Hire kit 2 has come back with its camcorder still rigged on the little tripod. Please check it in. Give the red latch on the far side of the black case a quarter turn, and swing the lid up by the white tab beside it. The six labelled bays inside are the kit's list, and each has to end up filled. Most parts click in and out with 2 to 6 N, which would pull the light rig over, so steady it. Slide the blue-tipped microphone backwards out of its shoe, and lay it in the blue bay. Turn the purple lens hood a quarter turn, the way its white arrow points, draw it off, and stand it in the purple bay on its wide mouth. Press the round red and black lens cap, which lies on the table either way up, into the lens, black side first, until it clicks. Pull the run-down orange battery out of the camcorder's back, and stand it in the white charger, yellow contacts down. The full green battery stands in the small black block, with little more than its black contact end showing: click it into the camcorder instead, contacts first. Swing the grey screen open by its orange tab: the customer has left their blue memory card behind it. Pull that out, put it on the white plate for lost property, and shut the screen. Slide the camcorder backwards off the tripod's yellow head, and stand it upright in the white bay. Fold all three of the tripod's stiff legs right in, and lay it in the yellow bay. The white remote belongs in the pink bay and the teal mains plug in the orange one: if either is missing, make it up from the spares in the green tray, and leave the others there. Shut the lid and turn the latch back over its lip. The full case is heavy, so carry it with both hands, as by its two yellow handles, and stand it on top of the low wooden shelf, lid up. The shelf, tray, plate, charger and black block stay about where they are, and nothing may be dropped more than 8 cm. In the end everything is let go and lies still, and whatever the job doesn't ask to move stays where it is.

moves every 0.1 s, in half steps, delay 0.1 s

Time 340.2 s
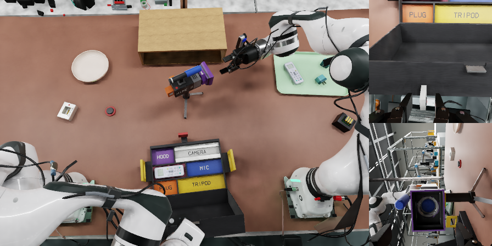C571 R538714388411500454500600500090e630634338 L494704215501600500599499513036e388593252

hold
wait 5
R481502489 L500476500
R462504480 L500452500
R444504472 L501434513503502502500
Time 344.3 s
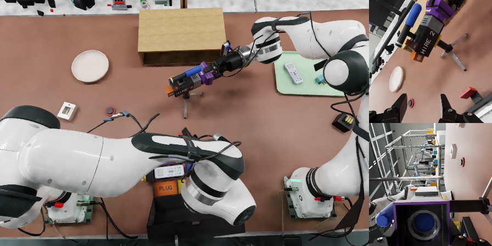C571 R520715379411501454500600501069e623632336 L504694308464557574563573474051e420607266

L534520566518510530500
L536522570518510530500
L537522576518510533500
L534520566518508530500
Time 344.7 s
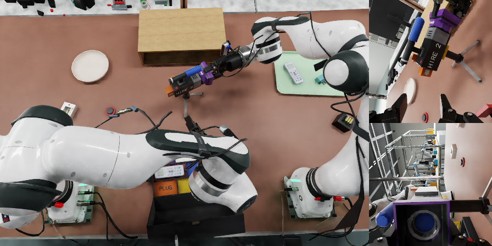C571 R520715379411501454500600501069e623632336 L505694320461546580551583477051e425612269

L536522570519506531500
L535522575520506534500
L535522565518506530500
L536524570518506533500
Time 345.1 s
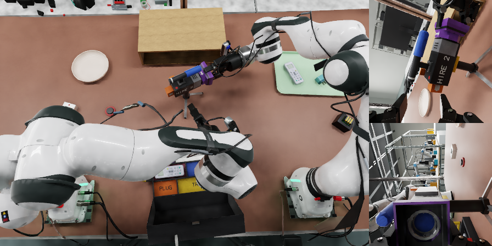C571 R520715379411501454500600501069e623632336 L507694332459534585537591482051e431617271

L535524575520504534500
L535520565518504530500
L533522563518502530500
L534522556517502527500
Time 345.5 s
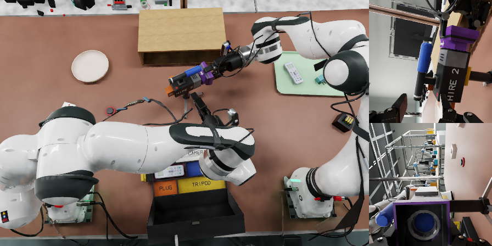C571 R520715379411501454500600501069e623632336 L509694344457522587523597487051e436623273

L533520551517502527500
L533520543515502523500
L530520524513502517500
L529518518511502515500
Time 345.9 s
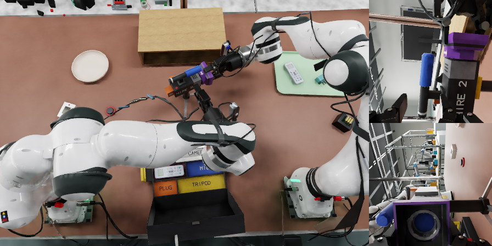C571 R520715379411501454501600501069e623632336 L510695354455511589511599493051e440629275

L528516513511502513500
L526514511511502513500
L525516513511502513500
L523518512511502513500
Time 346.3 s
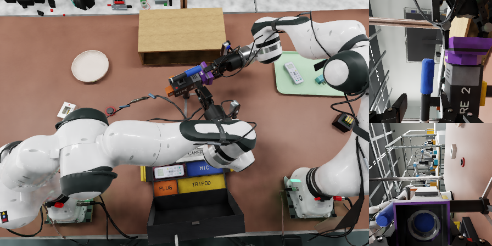C571 R520715379411501454501600501069e623632336 L511695357455508589507600494051e441631275

L523518512511502513500
L523520512511502513500
L524518505510502510500
L523518499510502507500
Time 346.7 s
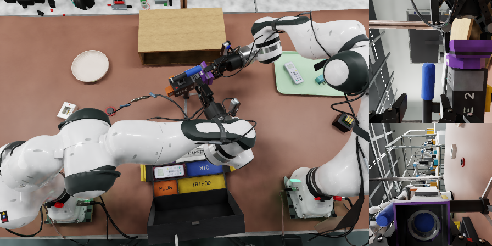C571 R520715379411501454501600501069e623632336 L512695360455505589503600496051e442633276

L524518495508502506500
L523516492506502505500
L521516491506502505500
L520516492506502505500
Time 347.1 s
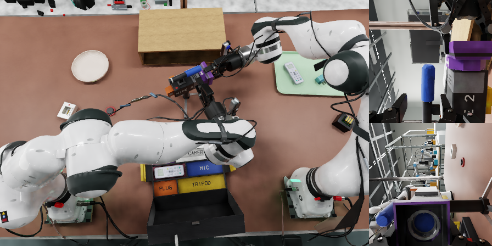C571 R520715379411501454501600501069e623632336 L512695360455504589502600496051e443634276

L517518493506502505500
L512518497505500504500
L506512499
L500506503
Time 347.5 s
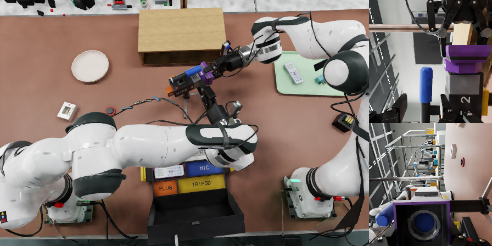C571 R520715379411501454501600501069e623632336 L514697359456500590500600499051e445637275

L499498504
L498494503
L497494500
L496498499
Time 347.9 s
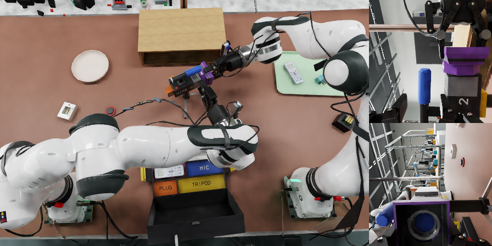C571 R520715379411501454501600501069e623632336 L515698359455500590500600500051e446639275

L494500498
L494500498
L494500498
L494500498
L494500498
L484498518
L476498537
L470498552
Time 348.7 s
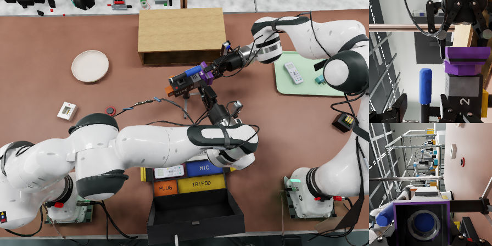C571 R520715379411501454501600501069e623632336 L514697360455500589499600500051e445639275

L471500558
L481500548498504499500
L486500539500506497500
L491500530501506498500
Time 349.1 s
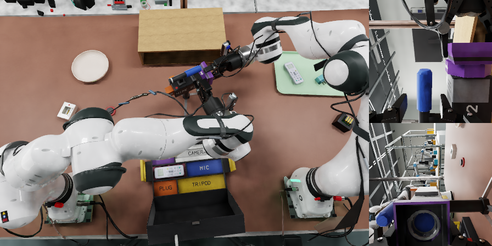C571 R520715379411501454501600501069e623632336 L510697367454501589499600499051e443636278

L494500525501506498500
L495500524502506497500
L497502525502506497500
L497500525502506497500
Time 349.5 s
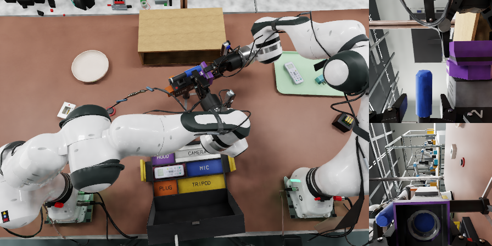C571 R520715379411501454501600501069e623632336 L508697370454501589499600498051e442635279

L497502525502506497500
L498500523502506497500
L499500519504504495500
L502500514504504495500
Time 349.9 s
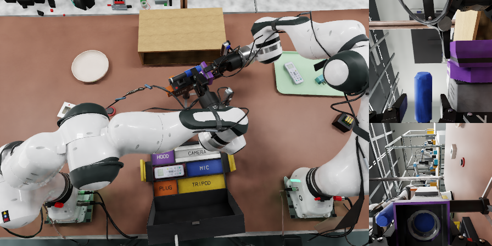C571 R520715379411501454501600501069e623632336 L507697373454501589498600498051e442634280

L505502511504504495500
L507502507504506495500
L507502507504506495500
L507502507504506495500
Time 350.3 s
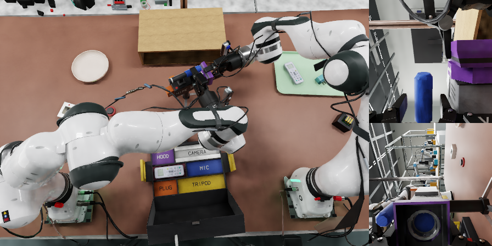C571 R520715379411501454501600501069e623632336 L507697373455501589498600498051e441634280

L503500507502504497460
L502500504501502498460
L500498503501500498460
L502498501500500500468
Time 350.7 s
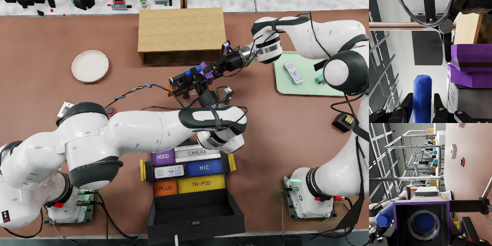C571 R520715379411501454501600501069e623632336 L507697374456501590500600499029e441634280

L500502500500500500474
L500502500500500500474
L500502500500500500474
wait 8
L494502495
L484502491
L476502485
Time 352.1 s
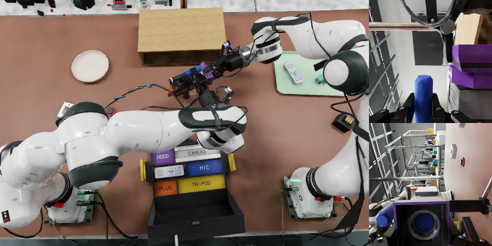C571 R520715378411501454500600501069e622632336 L507697374456500590500600500026e441633280

L467502481
L458502477
R502502504 L448502473
R504504505 L439504468
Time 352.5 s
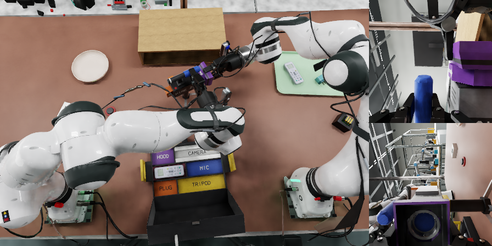C571 R519715378412500453500600501069e622632336 L505696373458500591501600500026e440631280

R504504505 L436504466
L435496463
L432492461
L444450462496494499490
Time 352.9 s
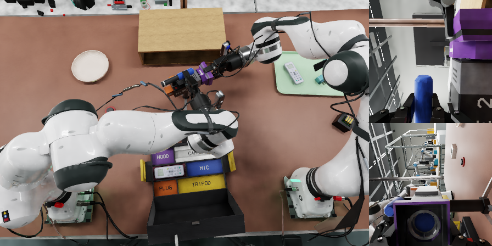C571 R519715378412501453500600501069e622632336 L497697370458499591500600501026e436625278

L457408464494496498490
L482420450484496496490
L498448434472496495490
L513494423463498493490
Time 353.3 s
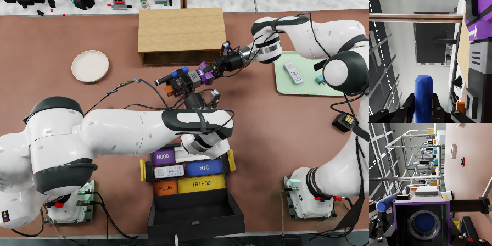C571 R519715378412501453500600501069e622632336 L494689367458502591502600499026e431618277

L522524422462498495490
L525540424462500495490
L524546429461500496490
L526544430459500495490
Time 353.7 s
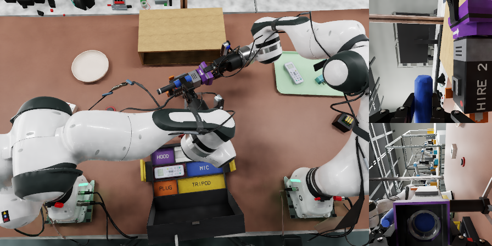C571 R519715378412501453500600501069e622632336 L497692357460520589507598481026e427614274

L527540431459500495490
L529536432460500494490
L531536433460500494490
L532536435459500492490
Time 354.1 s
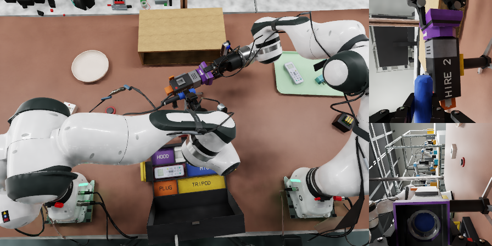C571 R519715378411501454500600501069e622632336 L501700347463536586510593465026e426613273

L534538436457500494490
L533538437457500494490
L534536436457502494490
L534536436459502492490
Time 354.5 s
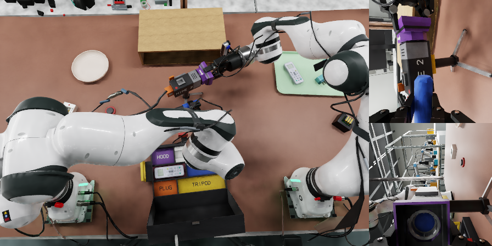C571 R519715379411501454500600501069e622632336 L506707338467553578514585449026e425612273

L535536434459504492490
L533536433459504492490
L533536433459504492490
L533536433460504494490
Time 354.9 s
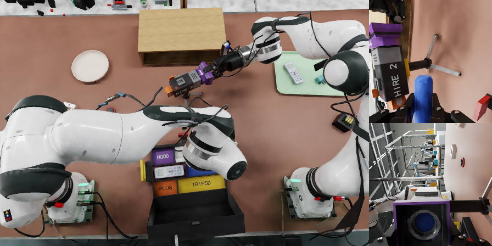C571 R519715379411501454501600501069e622632336 L511714330472568568517573434026e424611274

L532536432460506494490
L533536430460506494490
L531538429459508492490
L530542431459508492490
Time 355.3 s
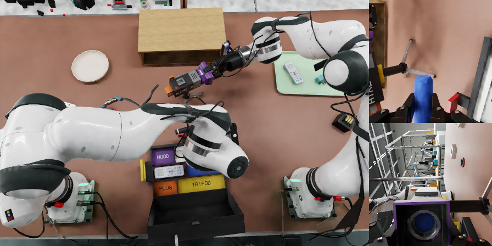C571 R519715379411501454501600501069e623632336 L516720321478580556518560422026e424611276

L530544431459508492490
L530544431459508492490
L533544430460508491490
L534546429460508491490
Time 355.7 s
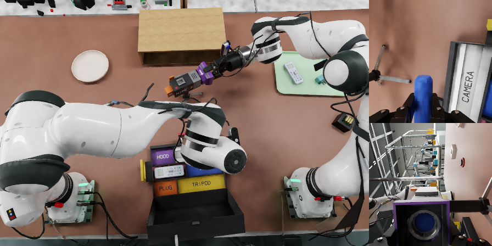C571 R519715379411501454501600501069e623632336 L520727311485590542518544412026e423611278

L537548428460508491490
L537548428460510491490
L540548428460510491490
L531534446469508495490
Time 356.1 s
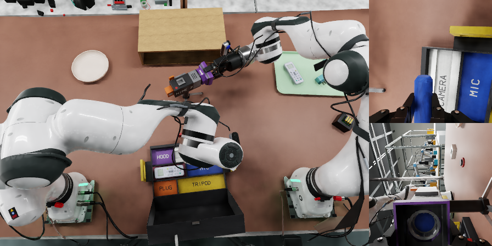C571 R519715379411501454501600501069e623632336 L524733302493596527517528406026e423612280

L529532449472506495490
L528528451472506495490
L529526449472506495490
L524520460476506495490
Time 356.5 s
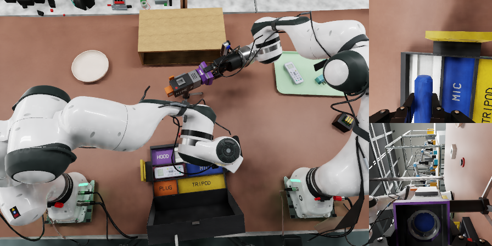C571 R519715379411501454501600501069e623632336 L527739296498599516515516402026e424614283

L523516465478506496490
L522514466481506496490
L521512468481504496490
L519512467482504497490
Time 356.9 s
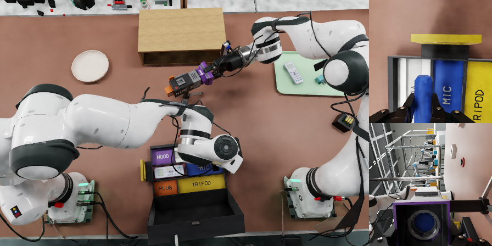C571 R519715379411501454501600501069e623632336 L529741293500599511514510402026e424615284

L518512468481504499490
L519510470481504499490
L519510470482504497490
L519506474484504498490
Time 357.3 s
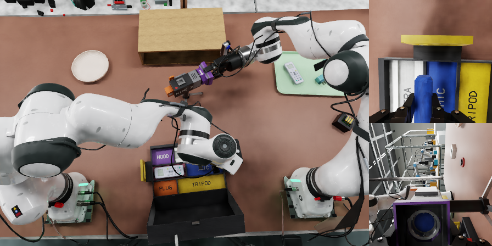C571 R519715379411501454501600501069e623632336 L530743290502600506513506401026e425616285

L515504479486504499490
L513500482488504499490
L513498485490502500490
L513498485490502500490
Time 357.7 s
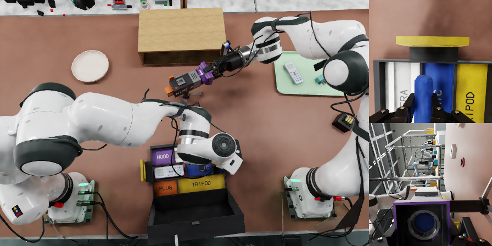C571 R519715379411501454501600501069e623632336 L530744290503600504513504401026e425616286

L512498484490502500490
L512498487492502501490
L512500494494502501490
L508500499
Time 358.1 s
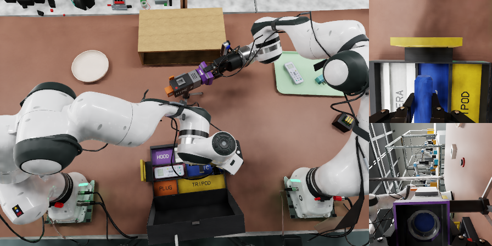C571 R519715379411501454500600501069e623632336 L531743288503600501512501401026e425617287

L504502501
L502500501
hold
hold
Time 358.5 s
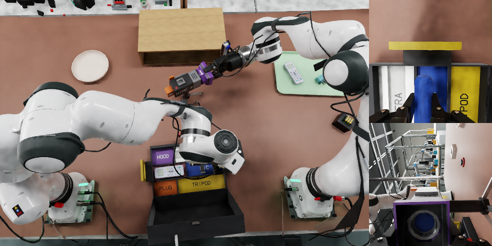C571 R519715379411501454500600501069e623632336 L532744288503600500511499401026e426618288

hold
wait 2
L496520499
L494538501500498500490
L494538501
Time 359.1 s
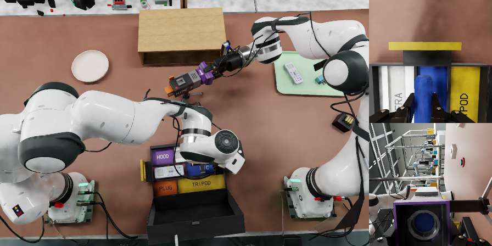C571 R519715379411501454500600501069e623632336 L532744287502600499511499401026e426619288

L498548503
L502546504
L504544505504498495490
L505534506505498496490
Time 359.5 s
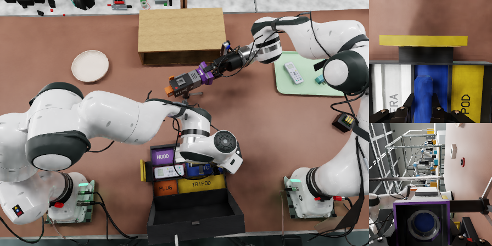C571 R519715379411501454500600501069e623632336 L531750287501600497512497401026e428620289

L505528506506500495490
L505524506508500496490
L505524506508500496490
L505520506508500496490
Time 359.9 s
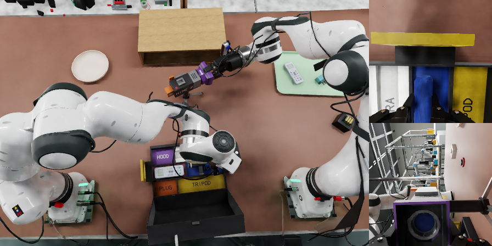C571 R519715379411501454500600501069e623632336 L531753287502600496513496401026e429622290

L505522506508500496490
L507524507508500496490
L506524509510500497490
L506520509510500497490
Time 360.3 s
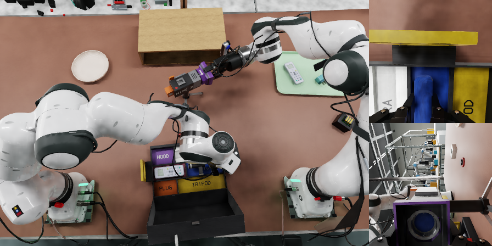C571 R519715379411501454500600501069e623632336 L531755287502600496513496401026e430623290

L507516510510500497490
L510510510508500496490
L510508510509500494490
L510506510509500494490
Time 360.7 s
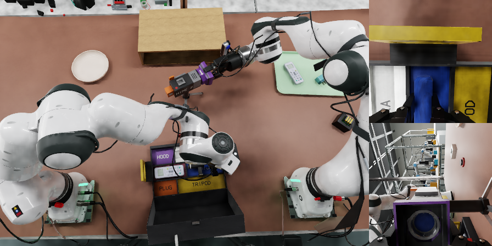C571 R519715379411501454500600501069e623632336 L530757286501600496513496401026e430624290

L509506511511500495490
L505506506507498497516
L503506502506498499516
L502502501503500500516
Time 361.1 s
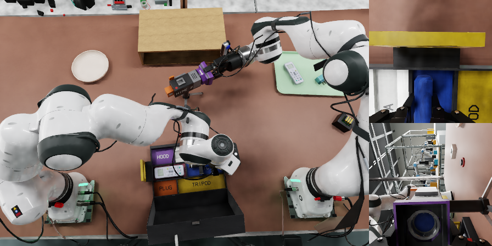C571 R519715379411501453500600501069e623632336 L531757288503600499512499401029e431624290

L499500502501500498508
hold
hold
L496500502
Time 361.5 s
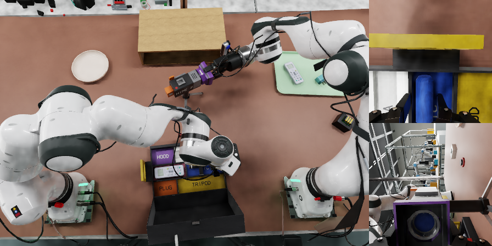C571 R519715379411501453500600501069e623632336 L532758288504600500513500401041e431624289

L496500499
L496500499
L496500499
hold
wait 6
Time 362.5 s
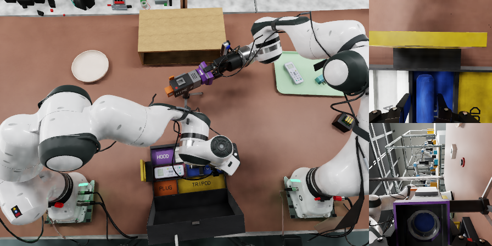C571 R519715379411501453500600501069e623632336 L532758288504600500513500401041e431624289

hold
L500496497
L500496497
hold
hold
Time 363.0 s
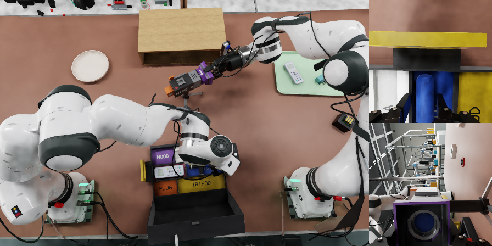C571 R519715379411501453500600501069e623632336 L532758288504600500513499401041e431624289

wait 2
L497480500
L497460500
L495432506
L488410513
L466400547499496504500
